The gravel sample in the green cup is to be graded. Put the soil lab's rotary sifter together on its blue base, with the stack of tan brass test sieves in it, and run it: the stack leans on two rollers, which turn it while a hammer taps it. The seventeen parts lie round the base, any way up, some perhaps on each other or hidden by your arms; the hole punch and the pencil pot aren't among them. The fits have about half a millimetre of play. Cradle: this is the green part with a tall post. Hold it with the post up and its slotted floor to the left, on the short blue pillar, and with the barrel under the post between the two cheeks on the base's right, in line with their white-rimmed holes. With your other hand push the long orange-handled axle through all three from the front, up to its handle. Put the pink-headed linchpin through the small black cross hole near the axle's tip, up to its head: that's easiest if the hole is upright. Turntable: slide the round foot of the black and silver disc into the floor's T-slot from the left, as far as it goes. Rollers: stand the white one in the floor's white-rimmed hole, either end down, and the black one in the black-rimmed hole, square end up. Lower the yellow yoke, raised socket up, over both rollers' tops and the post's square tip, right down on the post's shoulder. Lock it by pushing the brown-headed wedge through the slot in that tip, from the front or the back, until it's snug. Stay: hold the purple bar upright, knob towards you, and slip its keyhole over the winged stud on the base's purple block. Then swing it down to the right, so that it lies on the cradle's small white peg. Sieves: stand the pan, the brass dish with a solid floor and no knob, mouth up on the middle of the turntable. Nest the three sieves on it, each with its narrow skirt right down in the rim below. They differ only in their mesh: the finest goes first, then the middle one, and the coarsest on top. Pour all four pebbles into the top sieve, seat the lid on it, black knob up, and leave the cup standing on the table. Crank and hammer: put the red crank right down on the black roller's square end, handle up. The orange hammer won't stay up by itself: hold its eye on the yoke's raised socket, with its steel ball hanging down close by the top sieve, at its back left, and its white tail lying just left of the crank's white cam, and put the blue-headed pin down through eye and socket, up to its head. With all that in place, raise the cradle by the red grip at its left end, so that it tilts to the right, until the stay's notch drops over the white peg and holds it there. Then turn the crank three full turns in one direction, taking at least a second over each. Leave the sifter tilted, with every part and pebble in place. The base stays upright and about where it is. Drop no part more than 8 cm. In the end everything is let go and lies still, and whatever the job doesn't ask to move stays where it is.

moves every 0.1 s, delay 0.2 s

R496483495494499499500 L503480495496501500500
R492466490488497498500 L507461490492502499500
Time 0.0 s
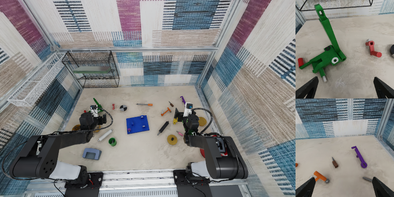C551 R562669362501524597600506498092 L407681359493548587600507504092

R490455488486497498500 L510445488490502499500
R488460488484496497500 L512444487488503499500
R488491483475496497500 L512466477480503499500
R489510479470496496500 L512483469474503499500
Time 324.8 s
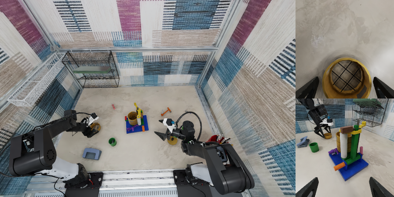C551 R513667327410515540541502591082 L401694336534587536573499432072

L500499500500500500460
L500499501501500500460
L500499501501500500460
hold
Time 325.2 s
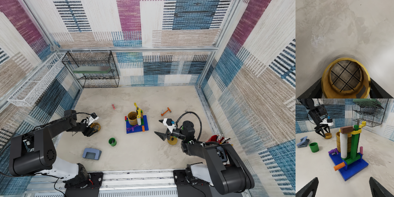C551 R513667327410515540541502591082 L401694336534587536573499432070

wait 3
L502484498499500500490
L503469495497499499490
L519455497497502500490
L534446503500504501490
L548446505500507501490
L552451502498507501490
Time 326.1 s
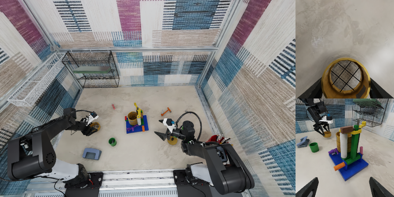C551 R513667327410515540541502591082 L406685336534588533571499430070

L551452501498506501490
L550451502499506502490
L549449503500505501490
L549448505501505501490
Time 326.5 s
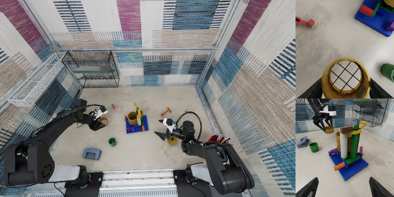C551 R513667327410515540541502591082 L423674338537588528562499422070

L543456504501504501490
L538466504501503501490
L533475504500503501490
L522482504
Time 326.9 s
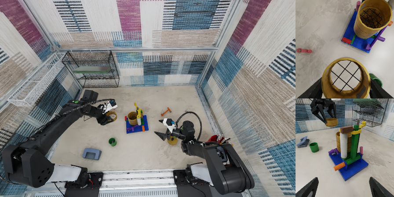C551 R513667327410515540541502591082 L440659340540588527554501416070

L525482507501502500490
L530482508503503500490
L538481510504505500490
L531483508504504499490
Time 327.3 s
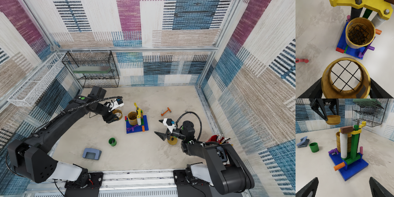C551 R513667327410515540541502591082 L451655340540588524549501413070

L526489509503502499490
L522495508503501499490
L523498510504501499490
L524497510505502498490
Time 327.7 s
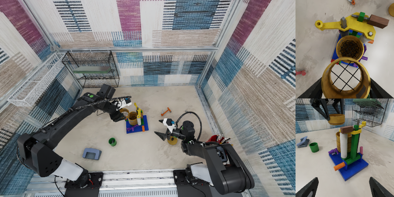C551 R513667327410515540541502591082 L461654341542588521544501410070

L519493512505501498490
L513493513506500498490
L509494513506499498490
L508495512505499498490
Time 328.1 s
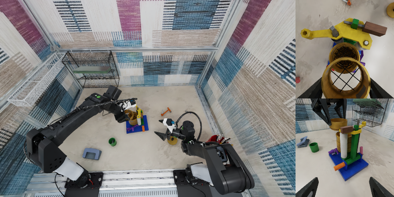C551 R513667327410515540541502591082 L467657340542589519542500409070

L507498510504500498490
L507502509504500499490
L507503508503500499490
L506503506503500499490
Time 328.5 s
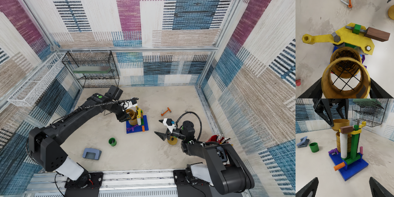C551 R513667327410515540541502591082 L468657342542588521542501409070

L505501506
L503499505503499499490
L503497506503499499490
L502497505503500499490
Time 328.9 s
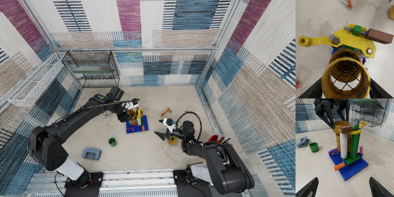C551 R513667327410515540541502591082 L469659342543588521542501409070

L502496505503500499490
L502497505
L501497504
L501498502
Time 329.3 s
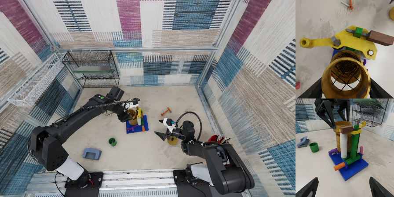C551 R513667327410515540541502591082 L470659343543588522542502409070

hold
hold
hold
hold
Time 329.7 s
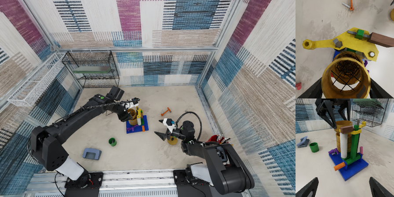C551 R513667327410515540541502591082 L470658343543587523542503409070

L502501500
L505502501499501499490
L507504501
L508505502498501498490
L507503501498501498490
L505500501
L504497500
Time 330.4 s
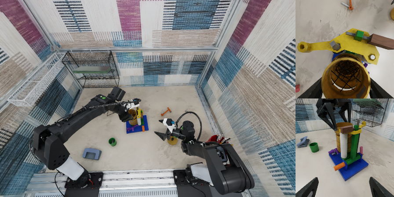C551 R513667327410515540541502591082 L471660344543588522541502409070

L504497500
L504497500
L503497500
L502497500
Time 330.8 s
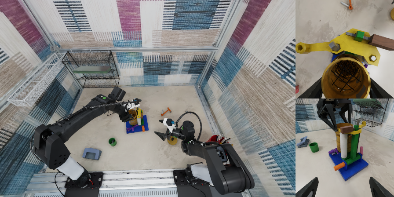C551 R513667327410515540541502591082 L471661344543588521541502409070

L501497500
L500498500
hold
hold
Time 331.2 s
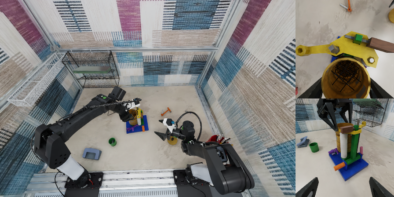C551 R513667327410515540541502591082 L472660344545587521541501409070

hold
L500503500
L500506500
L500508501498500501490
L501511501
L501510501
L500505500
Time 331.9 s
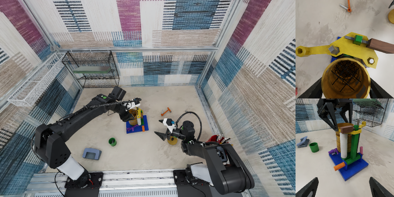C551 R513667327410515540541502591082 L473661344545587519541500409070

L500502500
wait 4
L499502500
hold
L499502500
hold
hold
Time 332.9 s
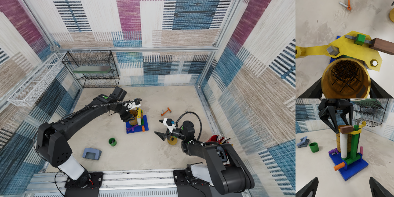C551 R513667327410515540541502591082 L473662344544588519541499409070

hold
L500501499500500500514
L500501499500500500513
L500501500500500501512
L498501498
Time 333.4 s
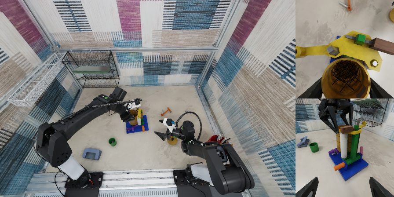C551 R513667327410515540541502591082 L473662345545587520541500409081

L498501497
L498501497
L497501497
L498501498
L498500499
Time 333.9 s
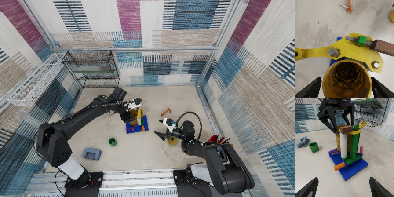C551 R513667327410515540541502591082 L473662345545587520541500409081

hold
hold
L500498502
L501498502
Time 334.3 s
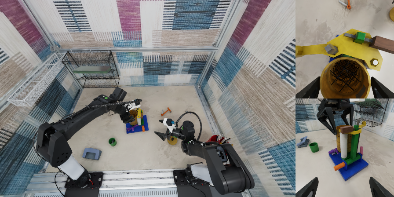C551 R513667327410515540541502591082 L472663344544588518541499409081

L501498502
L501499502
hold
hold
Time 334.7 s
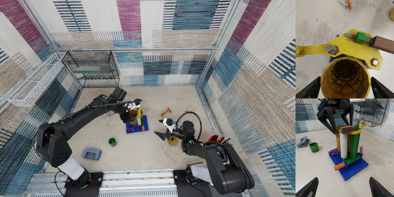C551 R513667327410515540541502591082 L472663344544588519541499409081

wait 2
L492487497
L485473494499498500500
L481467491500494499484
L479465488502490498484
L479474483503485498491
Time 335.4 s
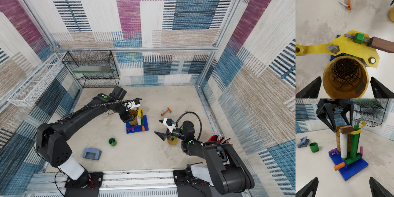C551 R513667327410515540541502591082 L472659344543588519541499409078

L481485482503481498500
L481499479501477499500
L483504481502475499500
L485505481504473498500
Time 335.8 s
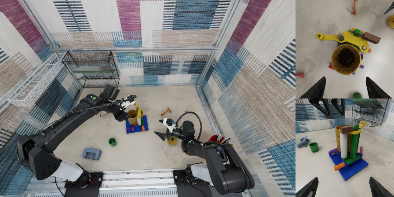C551 R513667327410515540541502591082 L465650338541586530555502416066

L484505483505471497500
L483507484506470496500
L482509485506469496500
L481513485507468496500
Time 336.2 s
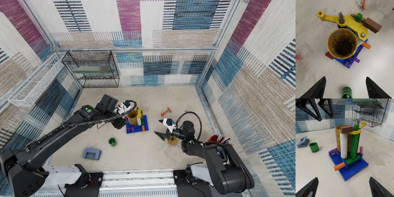C551 R513667327410515540541502591082 L462652329534585540572503431066

L481515485507468496500
L480517485507467496500
L479518486507467495500
L478520485507466495500
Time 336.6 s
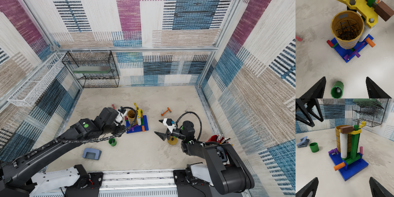C551 R513667327410515540541502591082 L458658321524583551587505451066

L477521485508466495500
L477522484508466496500
L476523483508465496500
L475523482508465496500
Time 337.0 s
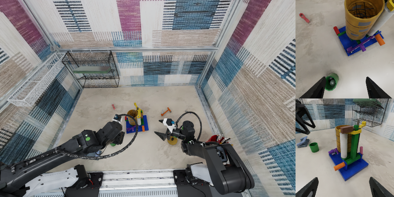C551 R513667327410515540541502591082 L455665314512580559597503476066

L472525481507466498500
L471527480507467500500
L471527480507468501500
L472525481507471501500
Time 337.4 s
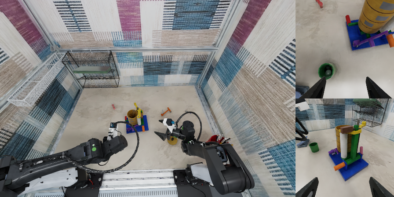C551 R513667327410515540541502591082 L453670307501577563600499499066

L473521485507474501500
L474515490507479502500
L475513497506484503500
L475512502505488505500
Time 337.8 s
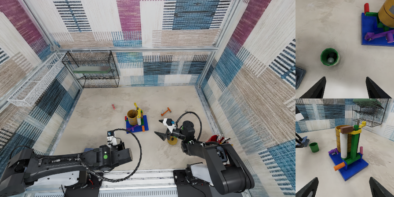C551 R513667327410515540541502591082 L450678300486576564597496525066

L475512504504492506500
L478511504504494506500
L479510505504495506500
L481509505504495506500
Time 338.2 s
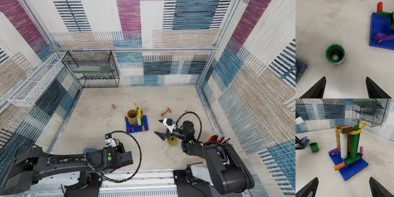C551 R513667327410515540541502591082 L448681300482575563594495533066

L481510506503496506500
L481508505503496506500
L482506504503497506500
L484504503503498506500
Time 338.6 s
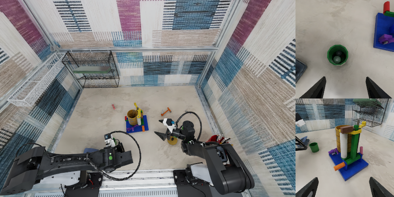C551 R513667327410515540541502591082 L447684301480575563593495537066

L484503502503499507500
L484502502502499507500
L483502502502499507500
L483502502502499507500
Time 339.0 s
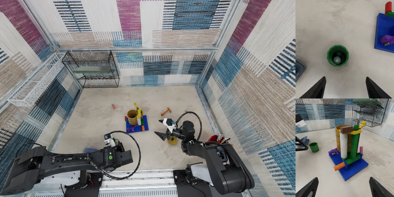C551 R513667327410515540541502591082 L446684301480575563593494537066

L486502501502499506500
L491500501501500505500
L494499500501500503500
L496500500
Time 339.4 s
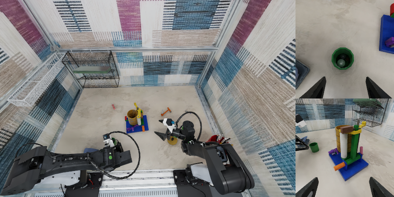C551 R513667327410515540541502591082 L443685302476572565592497538066

L497500499
hold
hold
hold
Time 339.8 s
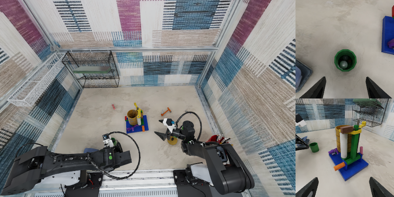C551 R513667327410515540541502591082 L442685302474572565593499538066

hold
L499507506
L498512512
L498515515
L504513515
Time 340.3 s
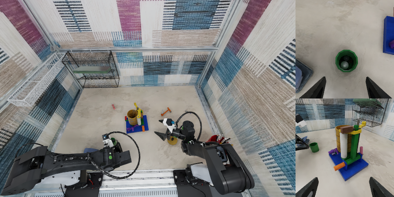C551 R513667327410515540541502591082 L441686303473572564592499539066

L508509512501503498500
L508507511501503498500
L507507510501503498500
L505507509
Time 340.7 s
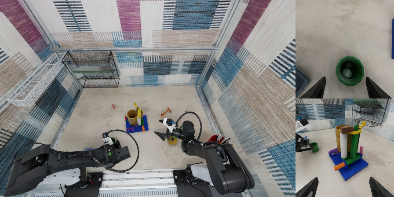C551 R513667327410515540541502591082 L439690306472572564592499540066

L504507508
L503506508501502500500
L502507507
L502505506
